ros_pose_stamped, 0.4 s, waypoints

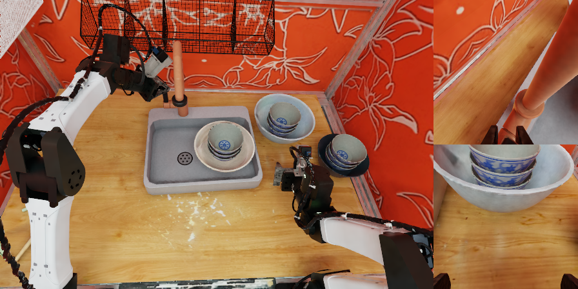R 354 -299 74, 89 -9 -45, -5 -99 10, 93. L 579 112 184, 47 -64 -61, -81 -59 -1, 17. Camera 0 0 717, 56 -7 -83, -3 -100 7
right_pose: {position: {x: 0.3536, y: -0.2991, z: 0.0737}, orientation: {x: 0.851, y: 0.002, z: 0.523, w: 0.056}}
right_gripper: {position: 0.0926}
left_pose: {position: {x: 0.5788, y: 0.1123, z: 0.1840}, orientation: {x: 0.798, y: -0.407, z: 0.397, w: 0.199}}
left_gripper: {position: 0.0166}

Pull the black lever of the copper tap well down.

right_pose: {position: {x: 0.3537, y: -0.2991, z: 0.0738}, orientation: {x: 0.850, y: 0.002, z: 0.523, w: 0.056}}
left_pose: {position: {x: 0.5681, y: 0.1123, z: 0.1840}, orientation: {x: 0.769, y: -0.420, z: 0.450, w: 0.171}}
left_gripper: {position: 0.0093}
